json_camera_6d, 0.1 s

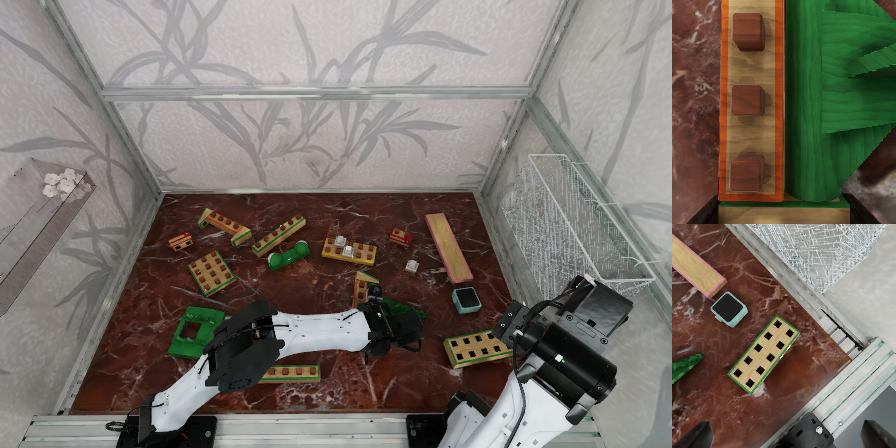R 339 192 586, 38 17 91, 76 50 -41, 82. L 69 270 876, -6 17 98, 98 19 3, 63. Camera 876, -1 -64 -77
{"right": {"position": [0.339, 0.192, 0.586], "rotation": [0.526, -0.848, -0.059, 0.762, 0.501, -0.410], "gripper": 0.082}, "left": {"position": [0.069, 0.270, 0.876], "rotation": [0.185, -0.967, 0.177, 0.981, 0.193, 0.028], "gripper": 0.063}}

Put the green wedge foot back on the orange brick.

{"right": {"position": [0.339, 0.192, 0.586], "rotation": [0.527, -0.848, -0.057, 0.762, 0.501, -0.410], "gripper": 0.082}, "left": {"position": [0.099, 0.271, 0.872], "rotation": [0.118, -0.979, 0.163, 0.992, 0.109, -0.063], "gripper": 0.021}}
